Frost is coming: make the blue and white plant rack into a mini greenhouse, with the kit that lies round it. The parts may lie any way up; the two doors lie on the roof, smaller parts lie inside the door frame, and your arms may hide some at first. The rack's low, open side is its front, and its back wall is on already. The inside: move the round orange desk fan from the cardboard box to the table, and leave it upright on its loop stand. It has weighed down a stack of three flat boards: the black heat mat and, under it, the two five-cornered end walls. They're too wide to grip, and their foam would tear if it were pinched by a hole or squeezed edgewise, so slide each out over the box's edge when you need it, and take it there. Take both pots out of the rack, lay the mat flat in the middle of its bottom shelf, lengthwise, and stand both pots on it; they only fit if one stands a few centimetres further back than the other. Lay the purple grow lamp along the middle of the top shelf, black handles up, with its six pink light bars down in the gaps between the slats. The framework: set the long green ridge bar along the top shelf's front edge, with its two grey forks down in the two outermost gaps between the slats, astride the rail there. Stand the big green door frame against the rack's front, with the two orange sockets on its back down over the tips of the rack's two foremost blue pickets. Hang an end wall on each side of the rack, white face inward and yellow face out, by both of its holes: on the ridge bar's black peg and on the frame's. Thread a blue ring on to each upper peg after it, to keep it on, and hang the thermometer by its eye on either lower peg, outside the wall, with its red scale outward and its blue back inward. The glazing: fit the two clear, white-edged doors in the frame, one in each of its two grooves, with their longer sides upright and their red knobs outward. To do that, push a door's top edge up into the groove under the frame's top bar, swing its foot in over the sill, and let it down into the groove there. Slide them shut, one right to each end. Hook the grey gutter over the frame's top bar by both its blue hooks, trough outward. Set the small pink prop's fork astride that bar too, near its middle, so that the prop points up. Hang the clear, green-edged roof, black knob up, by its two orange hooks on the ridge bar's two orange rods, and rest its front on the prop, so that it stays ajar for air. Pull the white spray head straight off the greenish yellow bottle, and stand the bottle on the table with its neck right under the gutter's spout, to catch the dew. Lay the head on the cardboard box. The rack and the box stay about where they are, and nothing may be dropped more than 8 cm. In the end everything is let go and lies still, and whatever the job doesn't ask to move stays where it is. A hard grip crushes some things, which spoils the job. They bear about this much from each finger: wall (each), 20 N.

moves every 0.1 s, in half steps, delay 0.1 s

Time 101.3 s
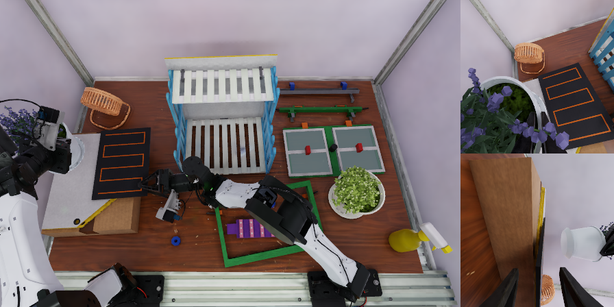C565 R433699314401512490488401499051 L397653330499565576596522482009

hold
hold
hold
hold
R501500503502502501460
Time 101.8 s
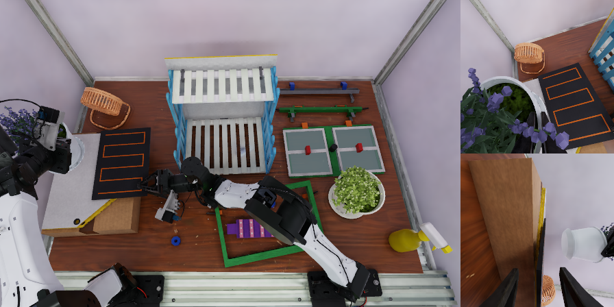C565 R433699313401512490488401499051 L397653330499565576596522482009

R501500503500500500460
R502500501500500500472
R502500501500500500492
hold
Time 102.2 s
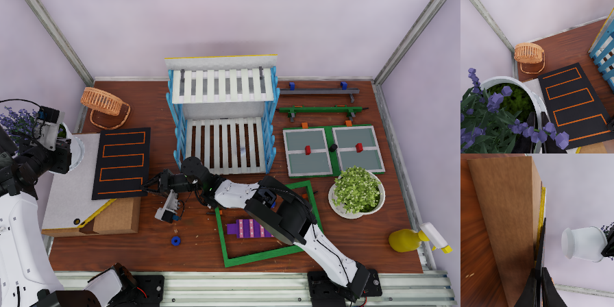C565 R432698314401512491488401498006 L397653330499565576596522482009

R503510499
R503512499
R503512499
R504512497497500496506
R504512497
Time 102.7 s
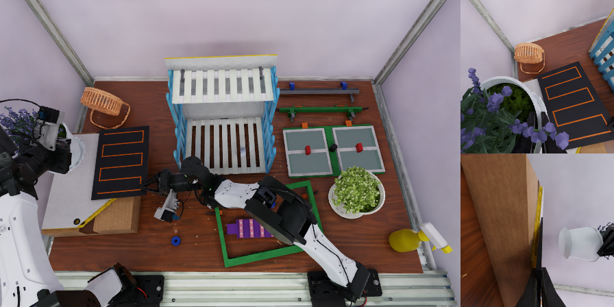C565 R432697314401511491490401498006 L397653330499565576596522482009

R504510497
R503510499
R504510497
R504510497
R504510497
R503510499
R503510499
R503510499
R503510499
R503510499
R501510498
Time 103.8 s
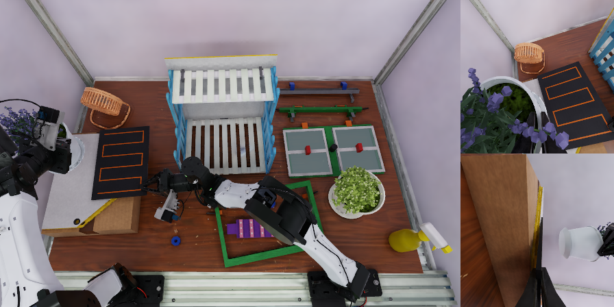C565 R432697314401510491490401498006 L397653330499565576596522482009

R501510498
R501508498
R503506499
R501506498
R501506498
R500506500
R502506501
R500506500
R501506498
R500504500
R502504501
R500504500
R502488496497498496500
R504470496496498494500
R524446496495502491500
R543428494495506491500
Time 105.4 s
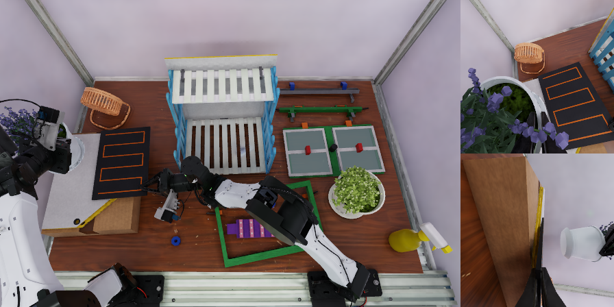C565 R433697313401513491487401499006 L397653330499565576596522482009

R543424485492510485500
R534422481489516481500
R524414474488520479500
R522410469487526476500
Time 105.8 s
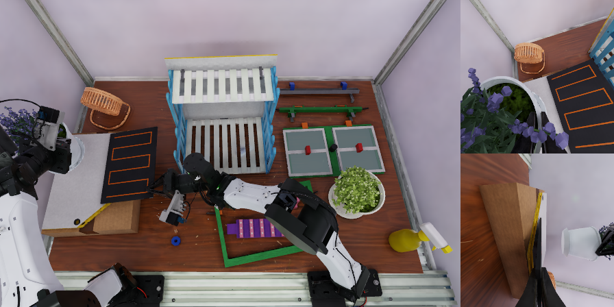C565 R440690310404525493474403503005 L397653330499565576596522482009

R517402457486528478500
R517396453486530480500
R517384453486530488500
R517372453488528496500
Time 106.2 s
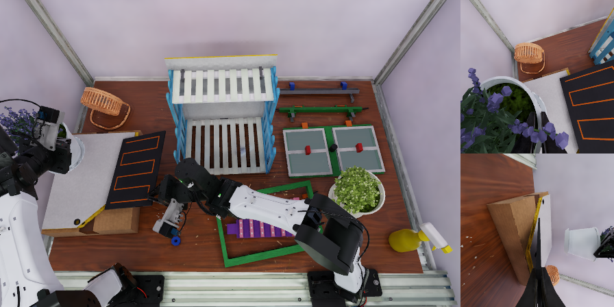C565 R444681301409542501458410510005 L397653330499565576596522482009

R517348453488534505500
R519324449489538513500
R506336470494530521500
R493348496500524531500
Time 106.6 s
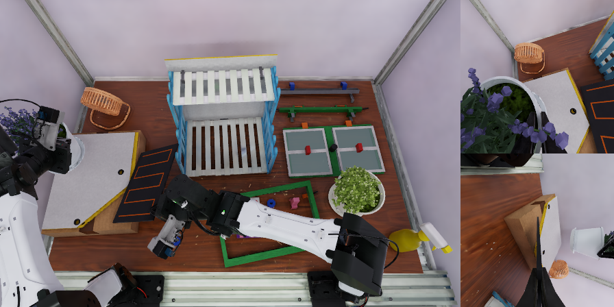C565 R450674289417556507447418522005 L397653330499565576596522482009

R497324501502532541500
R494336513504530542500
R492342516504528542500
R484352523506520543500
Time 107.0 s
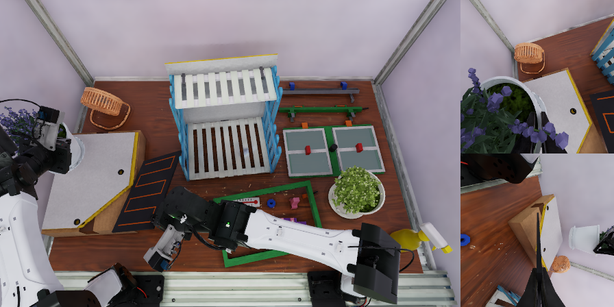C565 R453669284419558512447420527005 L397653330499565576596522482009

R491324505505528545500
R488328501504526546500
R489332504504522546500
R482346509504514546500
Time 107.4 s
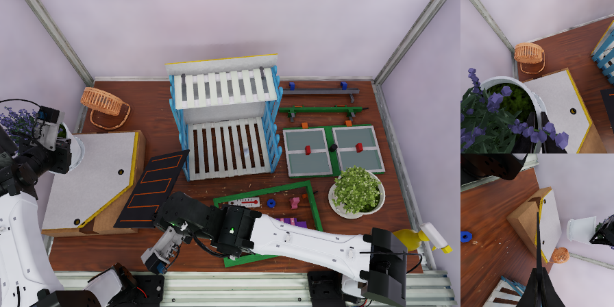C565 R455664284421558519449420532005 L397653330499565576596522482009

R475358514506510547500
R488334507504524551500
R486334506504522551500
R486344506505518549500
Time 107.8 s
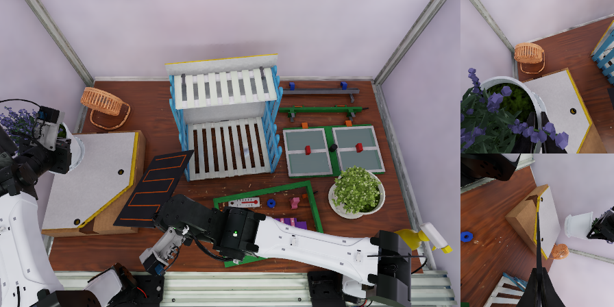C565 R456661284422558524452420535005 L397653330499565576596522482009

R494336504505524549500
R490354506507520546500
R496348507507530546500
R492356512508524546500
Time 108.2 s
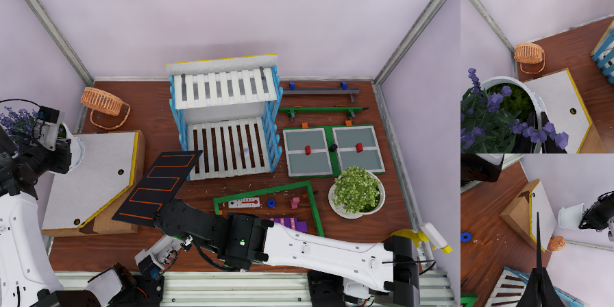C565 R458655283423556531458419540005 L397653330499565576596522482009

R497352519507532548500
R502360528508540546500
R506362537510548547500
R507372548513552546500
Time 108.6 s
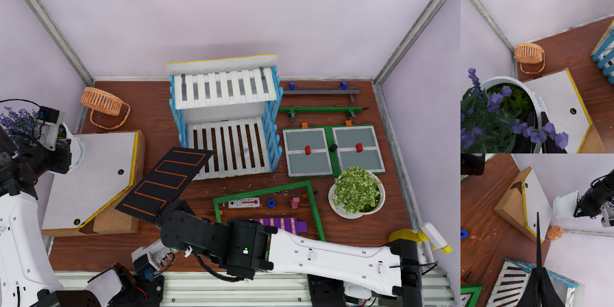C565 R461650284428554543465418545005 L397653330499565576596522482009

R509388558514556545500
R508404564515556541500
R504420564517556537500
R500440567519556534500
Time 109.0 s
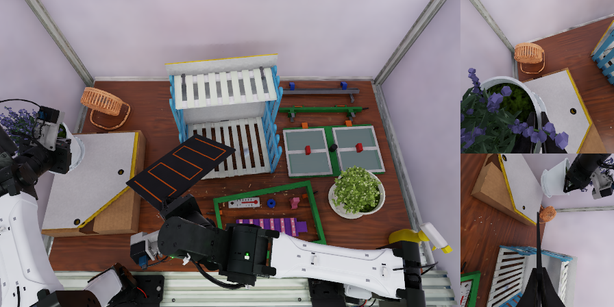C565 R465646291439549563479414546005 L397653330499565576596522482009

R501456570523558529500
R504462569526556528500
R507462568528556529500
R508462566530554530500
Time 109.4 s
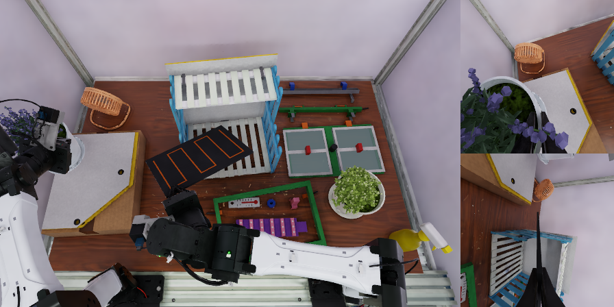C565 R469652300459545580485411543005 L397653330499565576596522482009

R509466563532554529500
R507472559533550528500
R505470554533544528500
R500466545530538530500
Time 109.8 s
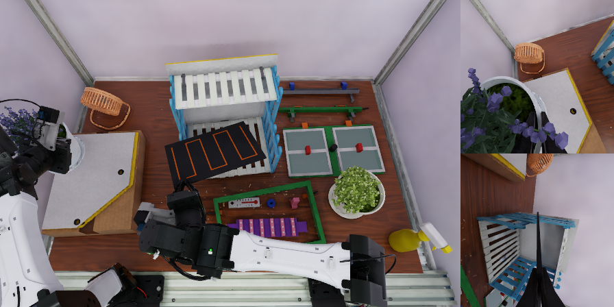C565 R473658307480536591487407534005 L397653330499565576596522482009

R496462536527530531500
R491464527523522531500
R488464525520518532500
R485466522517516533500
